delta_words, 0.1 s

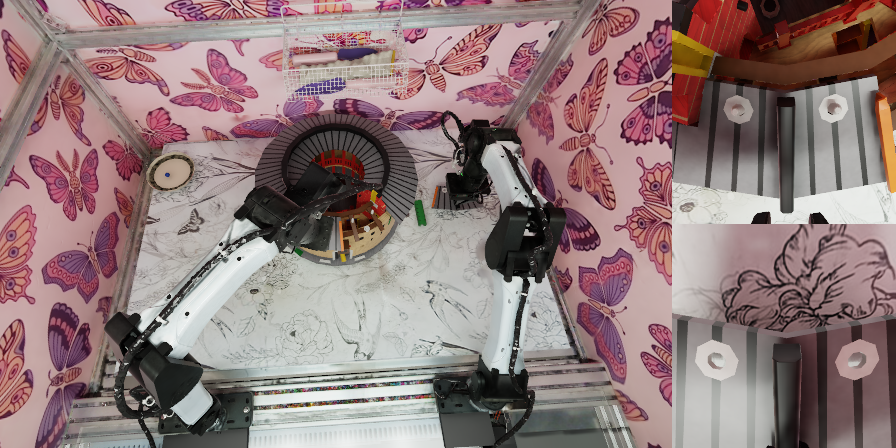R 326 809 466, 1 100 -3, 100 -1 1, 9. L -58 647 298, 10 93 35, 97 -1 -26, 17. Camera 869, -1 90 44, 100 1 0

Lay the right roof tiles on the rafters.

R up 10 near 2 cw 1 close 9 L right 0 close 1
